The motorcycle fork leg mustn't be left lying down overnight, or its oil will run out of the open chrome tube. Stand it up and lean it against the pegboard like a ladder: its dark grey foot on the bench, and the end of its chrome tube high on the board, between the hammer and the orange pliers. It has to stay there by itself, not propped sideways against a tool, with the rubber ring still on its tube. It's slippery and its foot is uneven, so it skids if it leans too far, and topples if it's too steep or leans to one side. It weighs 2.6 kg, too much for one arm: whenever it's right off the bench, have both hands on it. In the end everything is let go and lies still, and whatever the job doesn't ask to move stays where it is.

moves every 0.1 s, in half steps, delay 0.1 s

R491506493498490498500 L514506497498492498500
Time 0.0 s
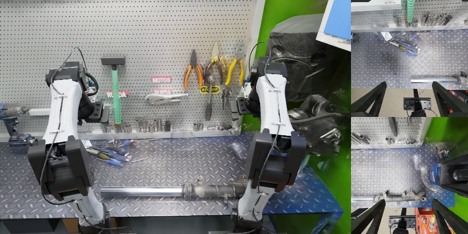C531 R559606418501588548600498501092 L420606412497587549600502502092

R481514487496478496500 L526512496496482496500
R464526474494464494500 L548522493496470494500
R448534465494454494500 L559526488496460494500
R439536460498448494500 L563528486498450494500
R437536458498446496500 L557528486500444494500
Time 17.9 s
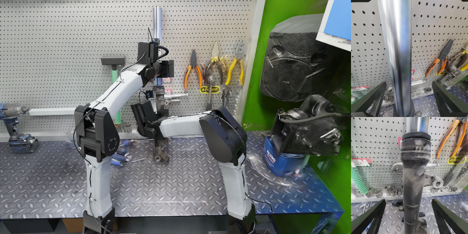C531 R471617453509520598600494493091 L478573474517524596599496483092

R507434451507506512500 L455364421526484500500
R514426465505506510500 L451358431524484500500
R510434475507506510500 L454362443526484498500
R505432484511504515500 L461378459530484498500
R509444489509504515500 L464416470524484500500
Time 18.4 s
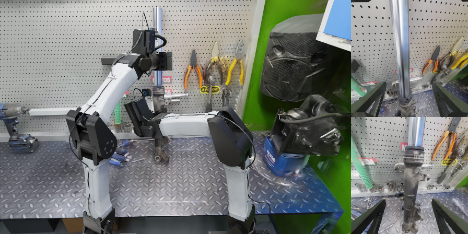C531 R471611445509521597599492492091 L477562465517523596599496483092

R508454493507504514500 L466432474520484501500
R508458493507504514500 L464432474520484501500
R506456494509504513500 L464432474520486501500
R506464494507502510500 L466434474520486501500
R504476496505502508500 L470440474516490501500
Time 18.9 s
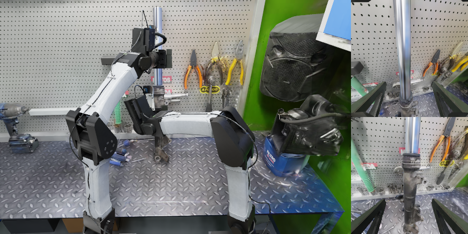C531 R471607444510520598599495491091 L476559465515520597599496486092

R502488498 L476450474514492501500
L483464479510496501500
L493484490
L500506504
L507516510
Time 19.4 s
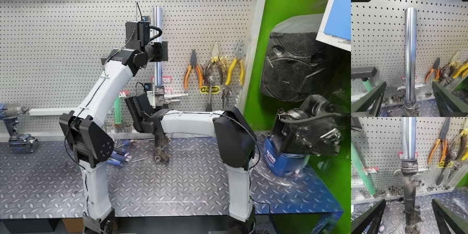C531 R472604444510518598599499490091 L472550461510512599599498490092

L507516510
L507516510
L507516510
L507516510
L507516510
L505514510
L502510506
L502506502
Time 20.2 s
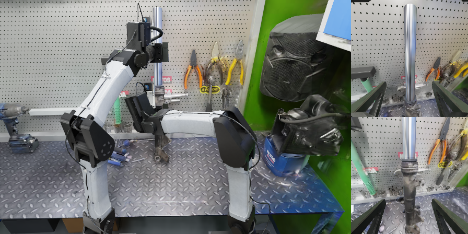C531 R472604444510518598599499490091 L472552462510513599599498490092

hold
hold
hold
hold
hold
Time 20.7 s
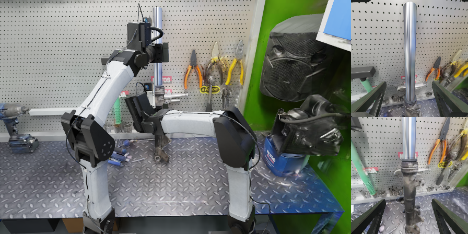C531 R472604444510518598599499490091 L472552462510513599599498490092

hold
hold
hold
hold
hold
